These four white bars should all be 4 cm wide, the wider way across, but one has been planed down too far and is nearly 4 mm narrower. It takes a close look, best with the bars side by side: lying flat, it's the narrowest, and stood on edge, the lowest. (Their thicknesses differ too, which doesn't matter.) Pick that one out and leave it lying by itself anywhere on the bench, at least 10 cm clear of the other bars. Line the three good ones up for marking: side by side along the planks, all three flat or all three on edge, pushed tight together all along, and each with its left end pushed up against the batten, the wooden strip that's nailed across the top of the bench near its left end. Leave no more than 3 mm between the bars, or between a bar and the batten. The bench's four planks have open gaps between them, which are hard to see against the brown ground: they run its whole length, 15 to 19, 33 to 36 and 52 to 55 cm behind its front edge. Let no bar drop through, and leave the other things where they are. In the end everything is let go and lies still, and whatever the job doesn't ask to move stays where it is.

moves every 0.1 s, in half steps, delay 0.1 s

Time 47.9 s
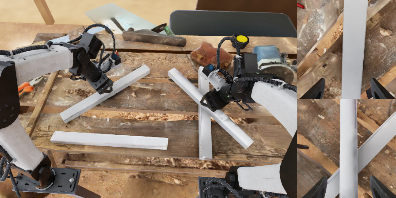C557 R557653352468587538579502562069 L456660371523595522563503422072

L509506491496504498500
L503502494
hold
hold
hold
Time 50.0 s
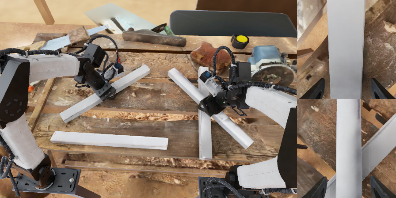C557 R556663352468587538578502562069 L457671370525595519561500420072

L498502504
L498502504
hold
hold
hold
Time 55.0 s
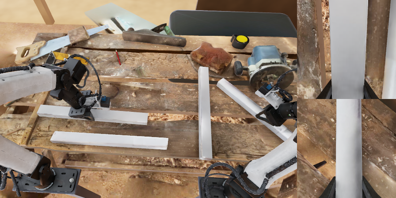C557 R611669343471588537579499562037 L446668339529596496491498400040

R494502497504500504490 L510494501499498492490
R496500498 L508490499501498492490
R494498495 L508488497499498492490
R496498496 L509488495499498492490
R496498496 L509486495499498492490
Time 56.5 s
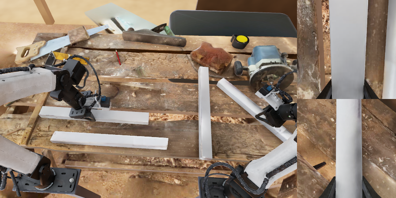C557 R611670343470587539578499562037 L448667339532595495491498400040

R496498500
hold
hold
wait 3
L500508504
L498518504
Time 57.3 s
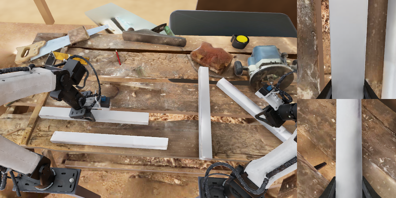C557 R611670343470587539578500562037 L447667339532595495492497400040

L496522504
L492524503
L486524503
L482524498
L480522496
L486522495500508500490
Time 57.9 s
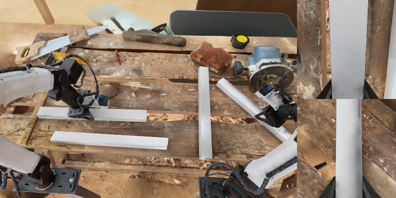C557 R611670343470587539578500562037 L445668340533594497495498400040

L487522493498508500490
L485522490498508500490
L483522488498508500490
L489522487496508500490
L490522485496508504490
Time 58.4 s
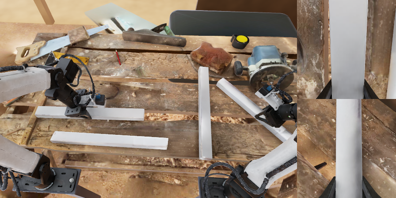C557 R611670343470587539578500562037 L443668341534594498495500400040

L489522487496506504490
L489524487495506506490
L490524485495506506490
L489524487495506506490
L491522487495504506490
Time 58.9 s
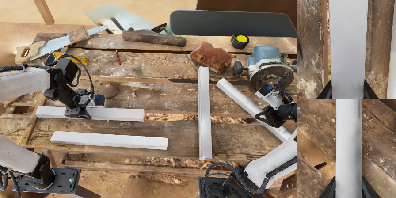C557 R611670343470587539578500562037 L443668341535594497493500400040

L491518493
L492514497
L492508499
L492506501
L492506499
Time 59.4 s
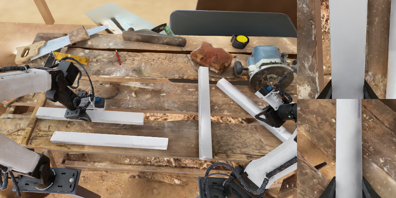C557 R611670343470587539578500562037 L443670339534594495491498400040

L492504499
L494504499
L494504499
L494504499
L494502499
L496502500
L494502499
L496502500
L496502500
L496502500
L496502500
L496502500
R502498500500500500514 L498500500500500502514
R502498500500500500511 L498496500500500502508
R500456500500502500510 L502450496500500502507
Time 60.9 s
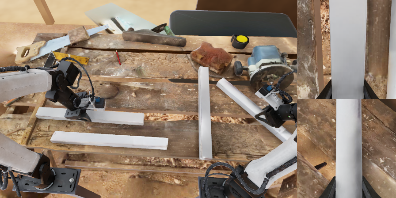C557 R611670343469587539578500562042 L442670340532594496491498400045

R498416500498506500500 L519400490
R477414504498514500500 L548394469501500490500
R461434510498524500500 L569408451503500486500
R435470505494528503500 L583442420497502488500
R444500500489524507500 L563468432491500487500
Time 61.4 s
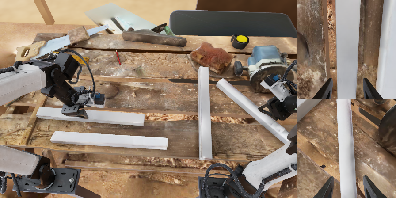C557 R607655344473586544582496557048 L444659338528596500492502400048

R455512505492528503500 L559480432489496489500
R462512514494532497500 L565482432493496489500
R452512517495536493500 L581480422495498487500
R474506521497530490500 L569478439497498486500
R479504528499536488500 L566494451498494484500
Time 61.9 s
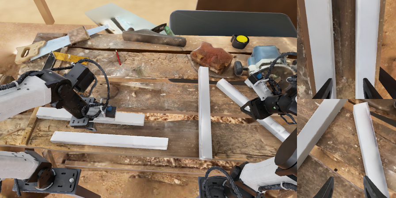C557 R591655343472586543589506545048 L454658324525597496490499401048

R473506531499540488500 L567512453500494484500
R461508530499540488500 L574520449500496484500
R458502534501546488500 L564504468502498482500
R462500538503552486500 L551486493504496478500
R468502539505550486500 L542478502504496478500
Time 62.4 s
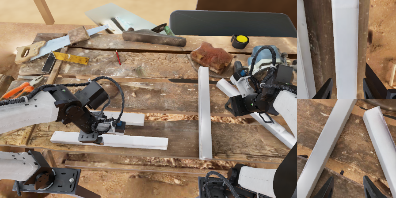C557 R578655344478587543594508533048 L460664315522597495491497400048

R466502539507554487500 L534480500502500480500
R472500541507554487500 L533480495500502480500
R474498541510552485500 L533480493500504482500
R494496542512544485500 L529482491500506482500
R504502543514540485500 L525486489497506486500
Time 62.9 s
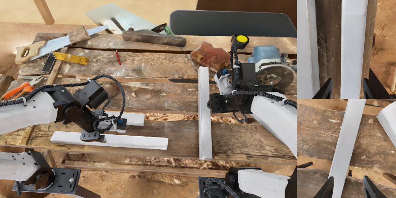C557 R562656346488590543599508512048 L462662317526597499495501400048

R508508543513534487500 L519490490495504489500
R502514540513528487500 L511496491495504493500
R502518538511524487500 L507498495
R504518535511522487500 L502498496
R506516535511520487500
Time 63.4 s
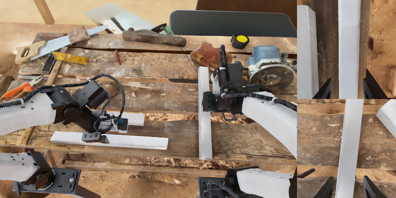C557 R558657347494589544600507499048 L464661315531595497493499400048

R506514535511518487500
R506514535509518487500
R507514533509516487500
R511510533511514487500
R515504534514510485500
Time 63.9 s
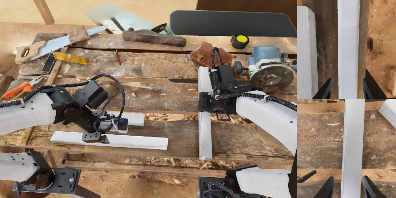C557 R556660347497590543599507492048 L465661315532595497493499400048

R517504534514510485500
R515504532512508485500
R515506530509506487500
R515506530509506487500
R515502528509506489500
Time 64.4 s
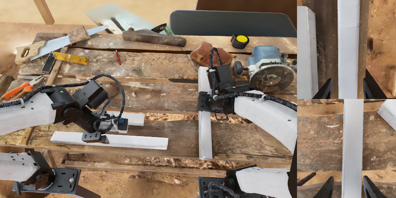C557 R556660348500590544599505490048 L465661315532595497493499400048

R512496523511504491500
R508494517509504493500
R505496509506502497500
hold
hold
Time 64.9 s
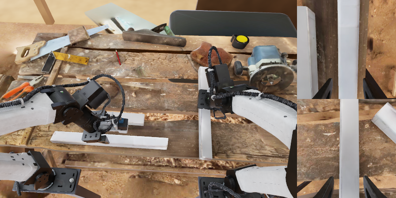C557 R558660352505587549599501488048 L465661315532595497493499400048

hold
hold
hold
R502514500498500500526 L500516502502500500524
R502526500498500500526 L500530500502500500524
R502532502498500500514 L498538496500500502513
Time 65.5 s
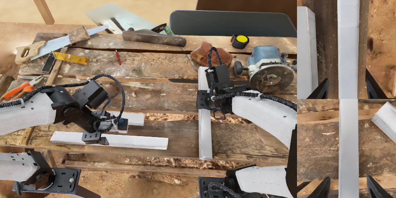C557 R558661352505587549599501488066 L465661315532595497493499400064

R502532502 L496544496
R501524506 L498540498
R501518508 L500536500
R501518508 L500534500
R499516506 L500534500
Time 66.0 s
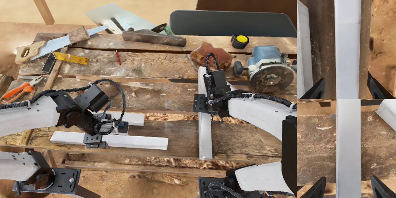C557 R558667351505588547599500488073 L464666315532595497493499400071

R500518504 L498534498
R502516504 L498532498
R501510506 L498526498
R501506506 L498520498
R502502504 L496518496
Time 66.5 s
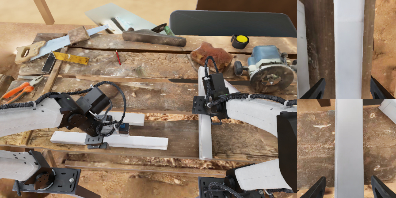C557 R558670351505588548599501488073 L465669315532595497493499400071

R502502502 L494518495
L495518493
L495518493
L494514495
L496508500
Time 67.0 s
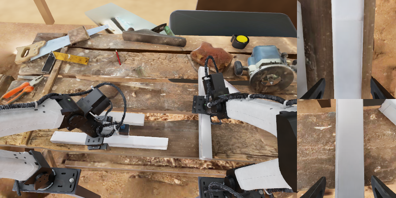C557 R558670352505587548599501488073 L465670315532595497492499400071

hold
hold
hold
R500500500500500502460 L498502500500498500460
R500500500500500500460 L498500500500498500460
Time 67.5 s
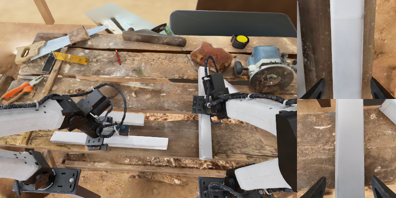C557 R558670352505588548599501488064 L465671315532595497492499400062

R500500500500500500460 L498500500500498500460
R498500500500498502460 L498500498500498500461
R498500500500498502460 L498500500500498500461
R498500500500498500460 L498500500500498500461
hold
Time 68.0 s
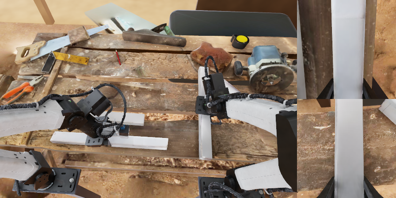C557 R558670352505587548599501488041 L465671315532595497492499400040

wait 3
L498458500
L496418500
L476406516
L460406534500502496490
L456430536500504496490
L447456529496512496490
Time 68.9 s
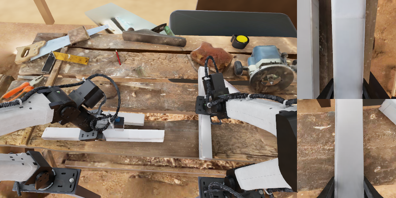C557 R558670352505587548599501488041 L459662319530596500499500400040

L449468523497518494490
L455472525499520490490
L478470522501520486490
L501484512501522486490
L513496507500520484490
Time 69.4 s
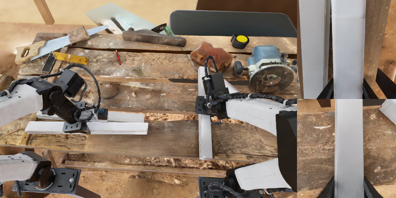C557 R558670352505587548599501489041 L446662324526597498500498400040

L517504508499516486490
L515508510499512486490
L517510508501510486490
L517508508501510486490
L519506510502510484490
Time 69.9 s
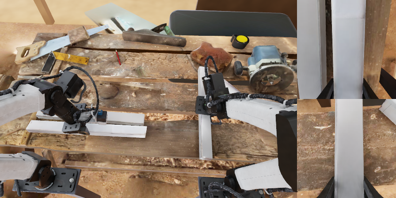C557 R558670352505587548599501489041 L445665324526596496496497400040

L517504510501508486490
L517504510501508486490
L519500508501508486490
L519494508501508486490
L519492508501508486490
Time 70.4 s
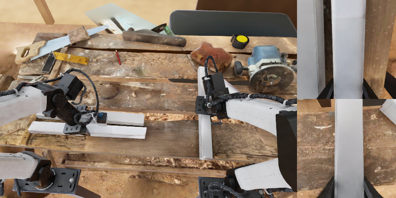C557 R558670352505587548599501489041 L444668324527596497495498400040

L517490506499508488490
L518490504499508488490
L518490504499508488490
L515488506499506488490
L514488505501504490490
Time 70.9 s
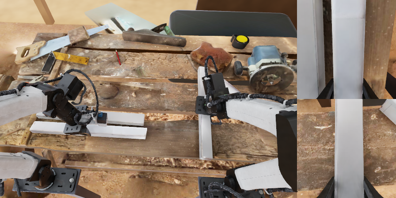C557 R558670352505587548599501489041 L445669324528596496494498400040

L511488507503504494490
L509490507
L507490509
L503494506
L502496504
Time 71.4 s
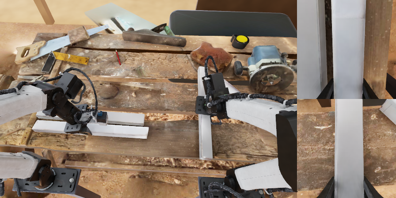C557 R558670352505587548599501489041 L446668325532595496492498400040

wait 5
L498510500
L498520504
L494522503
L488524501
L482518498
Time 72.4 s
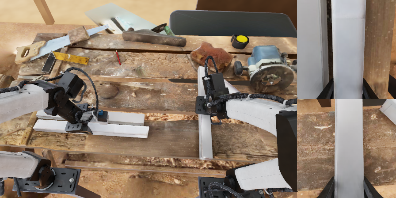C557 R558670352505587548599501489041 L447668326532595496492498400040

L476518496
L473518489
L477518486
L478518482
L478516482494502501490
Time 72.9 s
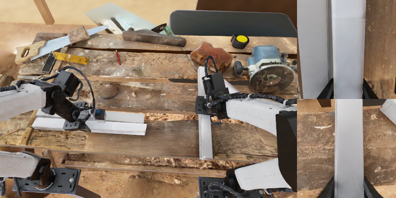C557 R558670352505587548599501489041 L444668328533595498492501400040

L474516481494500501490
L478516480494500501490
L484516478494500501490
L486516476494502503490
L486516476494500503490
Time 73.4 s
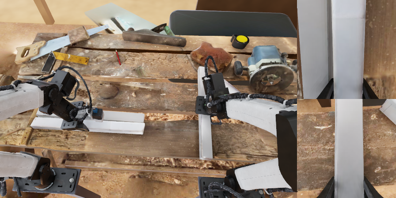C557 R558670352505587548599501489041 L443668329534594499492501400040

L486516476494500503490
L486516476492500503490
L486514480494500503490
L487510487495498506490
L487508489495498506490
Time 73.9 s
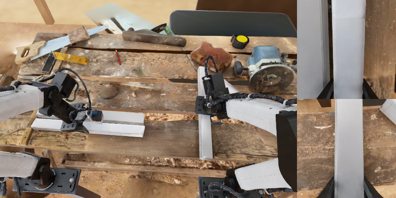C557 R558670352505587548599501489041 L443669327535594497490500400040

L487506493495496506490
L488506495497496508490
L488506495497496508490
L488506495497496508490
L490504495497496506490
L491504493497496506490
L490504495497498506490
L490504495495498506490
L490504495495498506490
